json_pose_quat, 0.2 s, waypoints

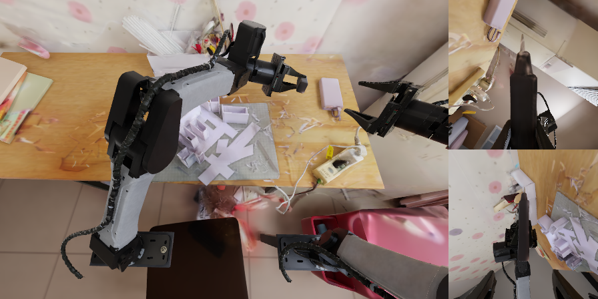R 334 -300 961, 71 61 -36, -52 11 -85, 62. L 434 -202 911, -4 -97 -23, 50 -22 84, 25. Camera 56 -1 1291, 40 1 -92, 2 -100 -1
{"right": {"position": [0.334, -0.300, 0.961], "rotation": [0.553, -0.658, 0.497, -0.120], "gripper": 0.062}, "left": {"position": [0.434, -0.202, 0.911], "rotation": [0.596, 0.760, 0.190, -0.176], "gripper": 0.025}}

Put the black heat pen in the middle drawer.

{"right": {"position": [0.339, -0.287, 0.977], "rotation": [0.580, -0.647, 0.482, -0.111]}, "left": {"position": [0.440, -0.221, 0.921], "rotation": [0.612, 0.749, 0.190, -0.169], "gripper": 0.000}}
